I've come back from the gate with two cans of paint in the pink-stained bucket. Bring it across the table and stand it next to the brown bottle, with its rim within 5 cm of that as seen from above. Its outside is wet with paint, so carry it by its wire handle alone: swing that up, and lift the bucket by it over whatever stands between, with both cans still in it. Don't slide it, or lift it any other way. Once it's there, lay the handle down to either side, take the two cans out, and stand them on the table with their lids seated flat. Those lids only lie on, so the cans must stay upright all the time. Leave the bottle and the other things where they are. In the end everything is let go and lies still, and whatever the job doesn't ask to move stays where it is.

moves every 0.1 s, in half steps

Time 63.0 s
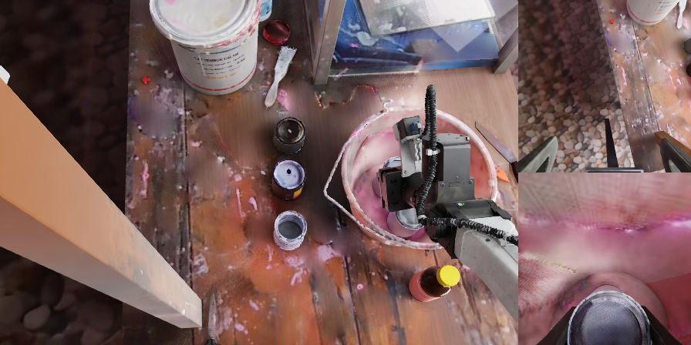C569 R558699328487580559598501520055 L420638309509589544599498484094

R500498500499500498490
R500498500500500500490
R503488501
R503478501
R500464500
R500452500
R500424500
R499396503
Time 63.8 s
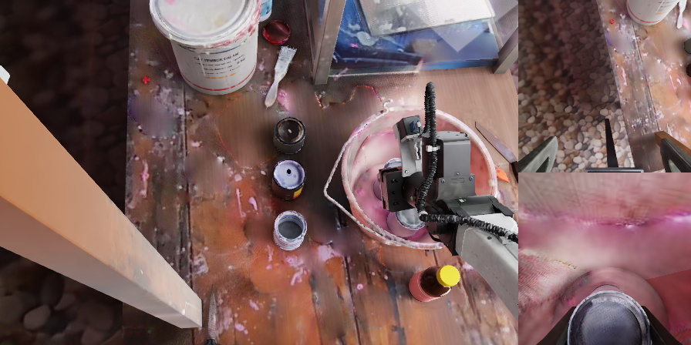C569 R558699327488582556598501520055 L420638309509589544599498484094

R500362506506500500490
R499332509511500501490
R500356506513500500490
R499360498511500501490
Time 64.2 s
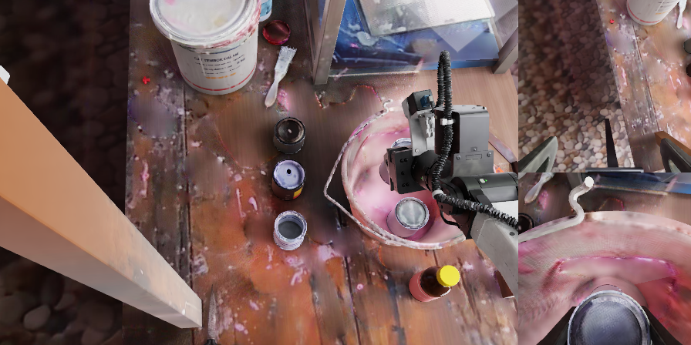C569 R558682330488581557598501520055 L420638309509589544599498484094

R500366487
R501354489
R501336491508500500490
R502354487508500500490
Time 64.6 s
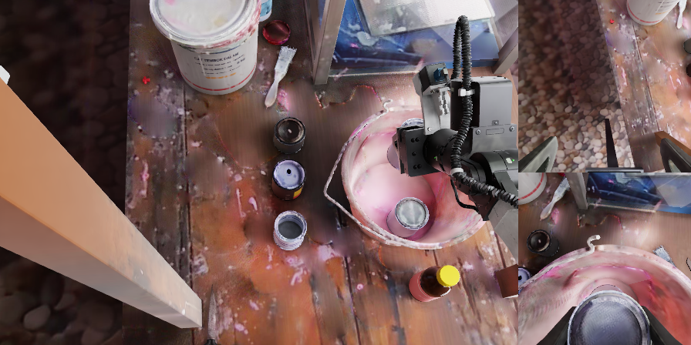C569 R558669331488581557598501520055 L420638309509589544599498484094

R502382480
R504422474
R503446476
R502458480
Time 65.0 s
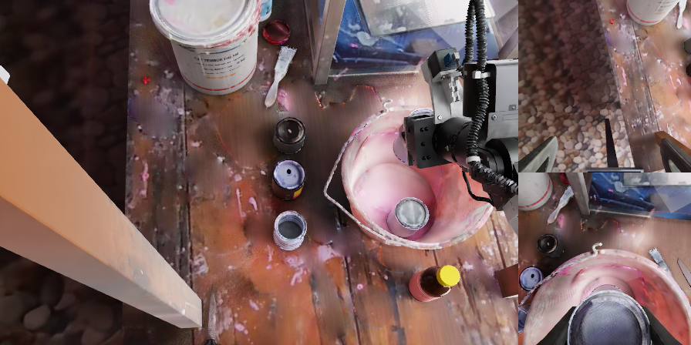C569 R558660330488582556598501520055 L420638309509589544599498484094

R502456487506500500490
R502452493509500501490
R501450496511500501490
R501450496511500501490
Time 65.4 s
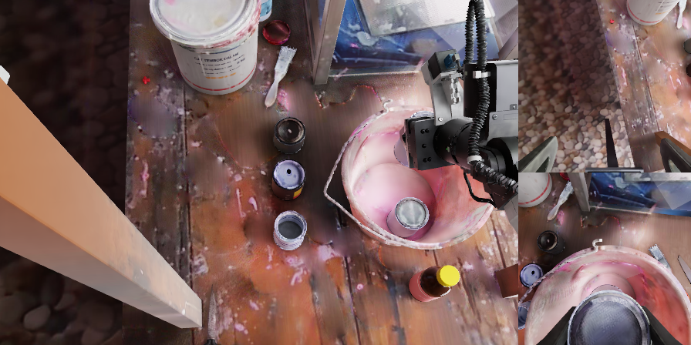C569 R558659329488582555598501520055 L420638309509589544599498484094

R501456496511500501490
R501468497508500500490
R500484500
hold
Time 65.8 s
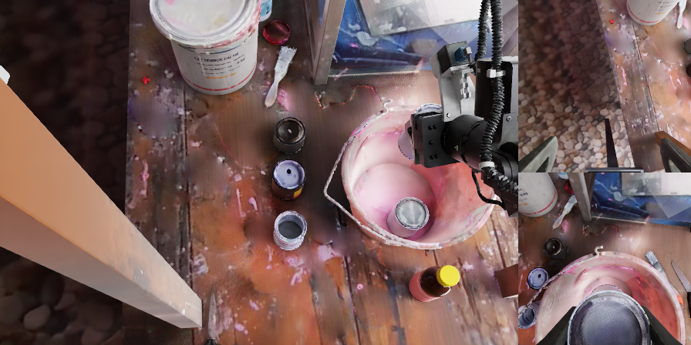C569 R558653329487579559598500520055 L420638309509589544599498484094

R501508502
R501510502
R501508502
R501508502
R501508502
R501508502
R501508502
R501508502
R501508502
R501508502
R501506502
R501508502
R501506502
R499506503
R488494489498496501490
R476484478498492501490
R460478458498488501490
R441472439500482500490
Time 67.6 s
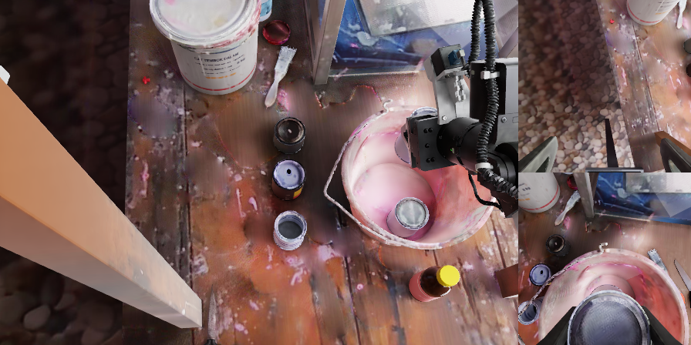C569 R555654327486581557597500523055 L420638309509589544599498484094

R439468433503482501490
R440468422503482501490
R445476419501484502490
R448488422500484500490
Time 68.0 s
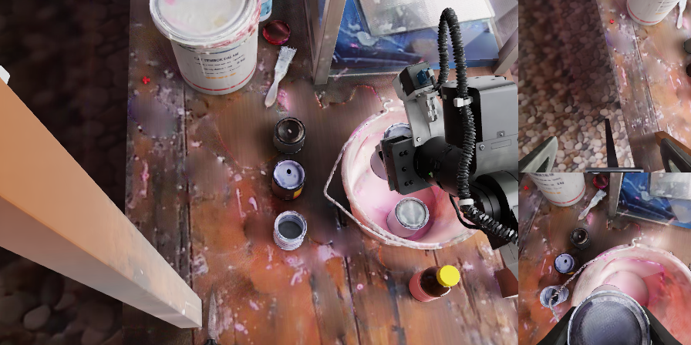C569 R545650318479580557594500534055 L420638309509589544599498484094

R446494421498484501490
R446494421498486501490
R449492426499488503490
R449490424499488503490
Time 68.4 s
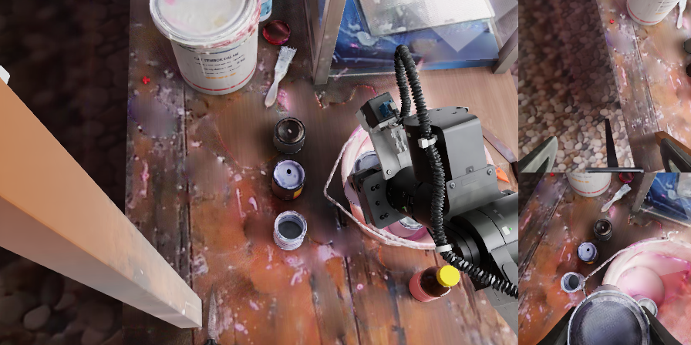C569 R534650308474580554590500544055 L420638309509589544599498484094

R450492421499488503490
R454494426499490503490
R453494425499490503490
R453494425499490503490
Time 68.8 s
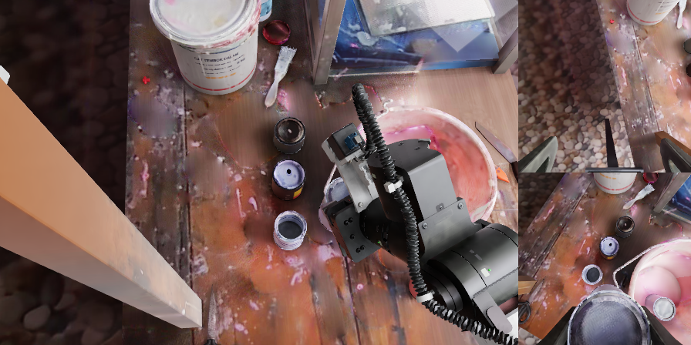C569 R524650298468580551585499553055 L420638309509589544599498484094

R458496427499492503490
R458498425498490501490
R458500427498492501490
R460502433498492501490
